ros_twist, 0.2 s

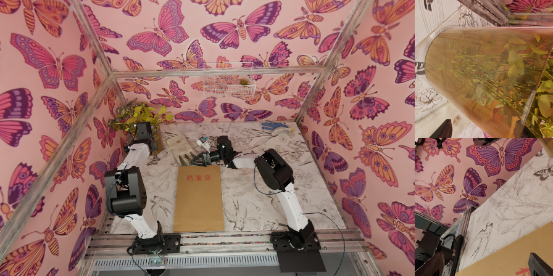R 350 146 128, -19 98 -11, 64 3 -77, 80. L 466 393 163, 66 28 -70, 64 28 72, 60. Camera -126 73 891, 64 0 -77, -2 -100 -2

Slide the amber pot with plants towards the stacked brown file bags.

right_twist: {linear: {x: 0.000, y: 0.000, z: 0.000}, angular: {x: 0.00, y: 0.00, z: 0.00}}
right_gripper: {position: 0.080}
left_twist: {linear: {x: -0.040, y: -0.018, z: 0.011}, angular: {x: -0.01, y: 0.03, z: 0.02}}
left_gripper: {position: 0.060}
